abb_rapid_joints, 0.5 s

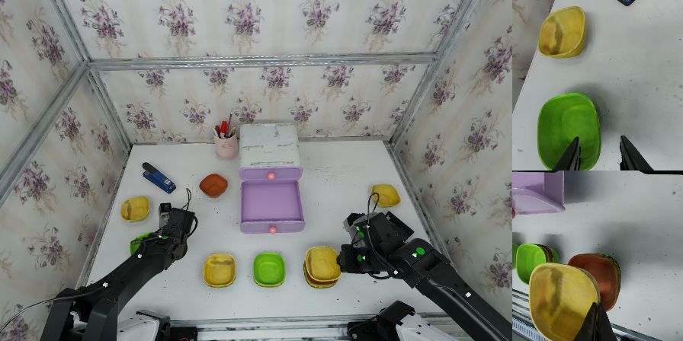R joints 29 48 42 -58 -8 32, 163 -188 134, 33 33 -88, 5 -94 -34, 3. L joints -16 69 33 -27 -35 -20, 267 328 69, 50 45 -74, 31 -89 -33, 39. Camera -129 51 877, 64 -2 -77, -3 -100 0
T_ROB_R: MoveAbsJ [28.9,47.5,42.2,-58.0,-7.7,31.6], vmax, fine, tool0;
T_ROB_R: g_MoveTo 2.9;
T_ROB_L: MoveAbsJ [-15.7,68.8,33.4,-26.9,-34.9,-20.2], vmax, fine, tool0;
T_ROB_L: g_MoveTo 39.0;

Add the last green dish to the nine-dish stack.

T_ROB_R: g_MoveTo 0.0;
T_ROB_L: MoveAbsJ [-14.0,71.5,29.5,-20.9,-34.2,-18.8], vmax, fine, tool0;
T_ROB_L: g_MoveTo 0.0;
